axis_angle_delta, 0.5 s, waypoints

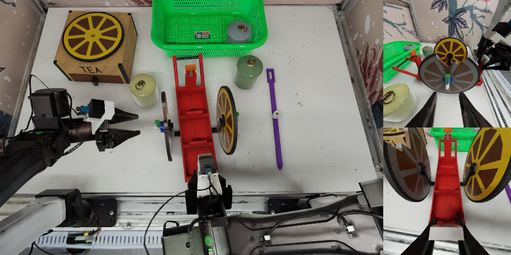R 89 -28 107, 78 11 -62, 12 -99 -3, 32. L 207 146 146, 18 -96 -23, -98 -19 3, 37. Camera -1 0 700, 34 0 -94, 0 -100 0

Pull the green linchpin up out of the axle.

right position: 0.0 0.0 0.0; rotation: 0.75 -0.13 -0.65 0.1; gripper: 0.0
left position: 0.6 -2.5 -1.1; rotation: -0.75 -0.61 -0.28 2.7; gripper: 3.6
